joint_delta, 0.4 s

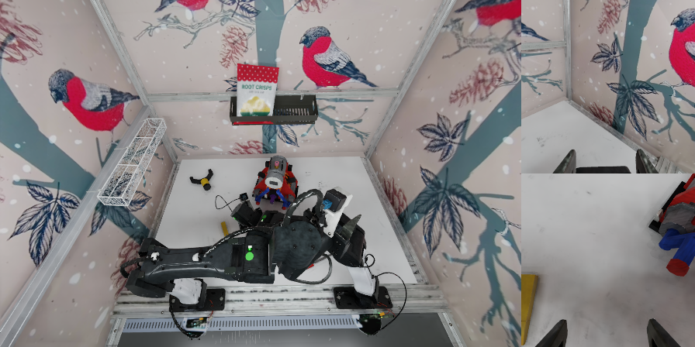R joints 63 119 87 -22 27 32, 305 123 92, 63 25 -73, 38 -93 0, 60. L joints -93 85 97 -15 -39 -10, 98 -133 489, 60 -79 -7, -78 -61 13, 43. Camera -124 54 897, 64 1 -77, -1 -100 -2

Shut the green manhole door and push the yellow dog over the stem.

R572621625477561574501 L495487498506520500501
